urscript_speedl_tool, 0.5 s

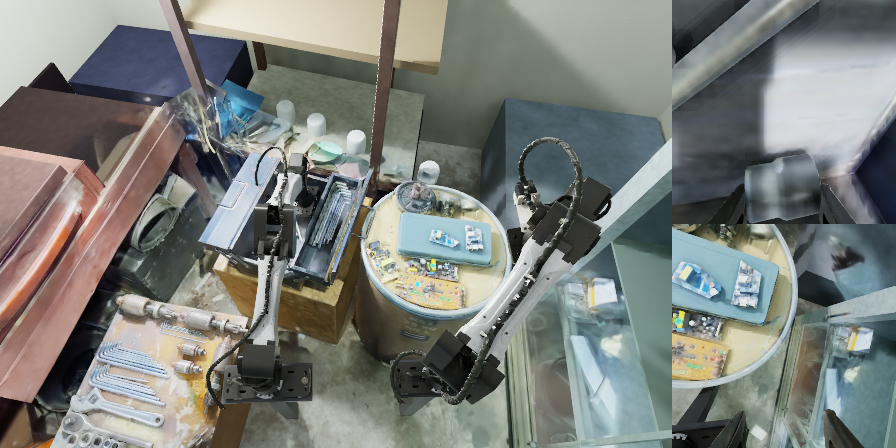R 372 698 385, 20 88 42, 97 -24 6, 47. L -82 1097 739, 31 94 14, 23 -22 95, 44. Camera 1135, -1 85 53, 100 1 0

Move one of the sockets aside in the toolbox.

speedl(in_tool([0.000, 0.000, 0.000, 0.00, 0.00, 0.00]), a=5) # right
rq_move(124) # right
speedl(in_tool([-0.003, -0.002, -0.008, 0.01, 0.00, 0.00]), a=5) # left
rq_move(97) # left
